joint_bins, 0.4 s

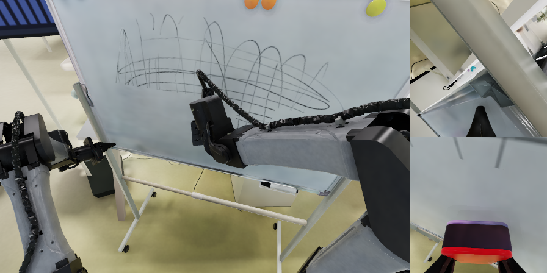R joints 36 90 53 6 28 15, 404 -33 288, 89 6 -46, 8 -100 2, 49. L joints 29 150 91 12 67 -95, 531 344 88, 67 -68 -29, 67 40 62, 0. Camera -65 0 676, 74 -5 -68, -4 -100 2

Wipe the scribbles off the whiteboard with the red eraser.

109 98 101 130 111 117 21 128 127 126 129 128 128 0
